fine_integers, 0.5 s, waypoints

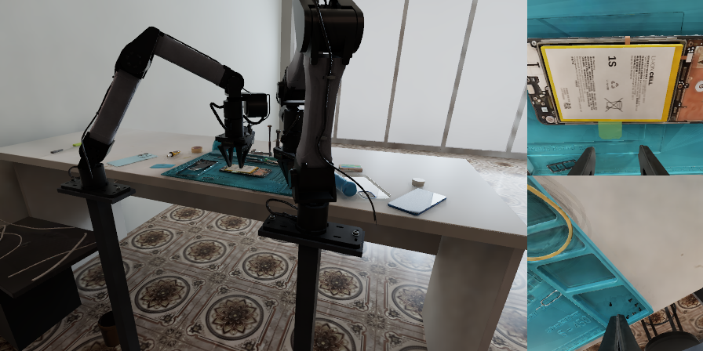R 184 -213 30, -1 1 -100, -61 -79 0, 1. L 243 -12 41, 1 0 -100, -4 -100 0, 37. Camera -526 -410 316, 87 34 -34, 37 -93 0
18371,-21304,2983,-29713,10138,163,143,24317,-1190,4066,31376,-652,129,3703

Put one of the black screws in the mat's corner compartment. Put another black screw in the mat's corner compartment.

18407,-21286,3076,-29670,10155,108,0,24129,-801,3978,31537,-540,-114,3750
